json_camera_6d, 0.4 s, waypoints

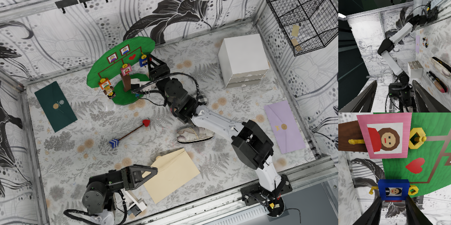R -68 -187 955, -49 -83 25, 4 -31 -95, 45. L -50 184 815, 97 -23 5, -2 14 99, 70. Camera 1112, 0 -28 -96
{"right": {"position": [-0.068, -0.187, 0.955], "rotation": [-0.869, 0.459, -0.186, 0.041, -0.307, -0.951], "gripper": 0.045}, "left": {"position": [-0.050, 0.184, 0.815], "rotation": [0.231, 0.964, -0.129, -0.019, 0.137, 0.990], "gripper": 0.070}}

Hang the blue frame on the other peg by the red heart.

{"right": {"position": [-0.065, -0.188, 0.954], "rotation": [-0.876, 0.450, -0.173, 0.035, -0.299, -0.954], "gripper": 0.000}, "left": {"position": [-0.050, 0.183, 0.815], "rotation": [0.234, 0.964, -0.125, -0.026, 0.135, 0.991], "gripper": 0.071}}
